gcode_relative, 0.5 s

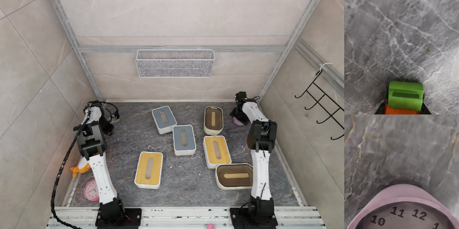R 560 -397 19, 25 -29 -92, -73 -68 2, 79. L 459 467 16, 7 2 -100, -54 -84 -5, 33. Camera -121 62 881, 65 0 -76, 0 -100 0

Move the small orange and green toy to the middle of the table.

T1 G91 G1 X-26.7 Y4.0 Z69.7 A0.3 B0.1 C0.1 S74.4
T2 G91 G1 X-2.9 Y-0.5 Z72.2 A0.0 B0.1 C0.0 S28.4
